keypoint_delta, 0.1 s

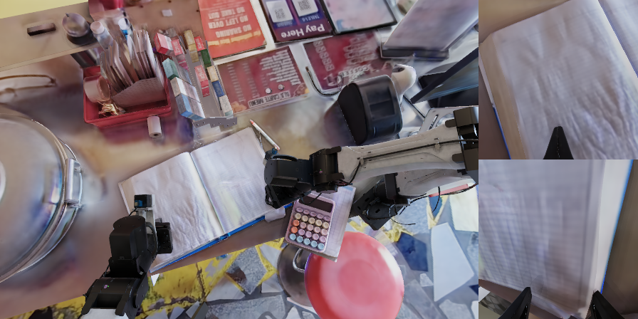R 102 743 118, -31 94 -13, 86 34 39, 59. L -215 694 44, -2 83 56, 100 -1 5, 0. Camera 910, -1 95 30, 100 1 0

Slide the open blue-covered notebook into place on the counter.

R480500477484492507495501497
